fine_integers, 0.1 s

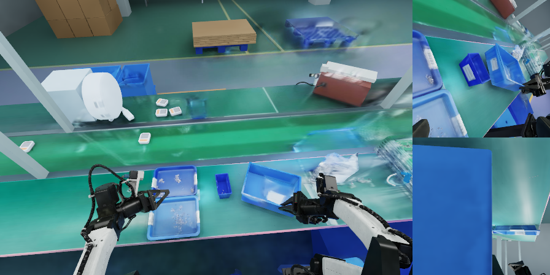R 230 -251 88, 32 65 -69, -92 40 -4, 6. L 282 217 199, 52 -80 -30, -40 -53 75, 93. Camera -54 51 850, 68 -2 -74, -7 -100 -3
23025,-25111,8836,-13310,19909,5155,646,28192,21739,19893,19602,-938,8475,9267

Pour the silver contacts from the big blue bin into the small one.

23030,-24952,5968,-13270,19463,5134,0,28214,21742,19895,19610,-929,8470,9384
